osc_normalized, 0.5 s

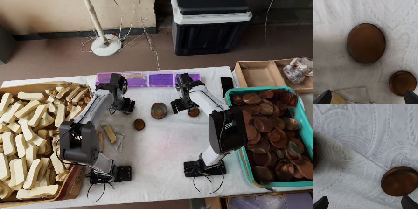R 304 -160 66, 12 3 -99, 23 -97 0, 94. L 314 164 93, 16 -3 -99, -21 -98 0, 94. Camera -86 -7 872, 47 -1 -88, -6 -100 -2

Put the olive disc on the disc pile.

[-0.006, -0.240, -0.099, -0.006, -0.012, -0.190, -1.00, 0.138, -0.021, -0.181, 0.008, 0.023, 0.016, -1.00]
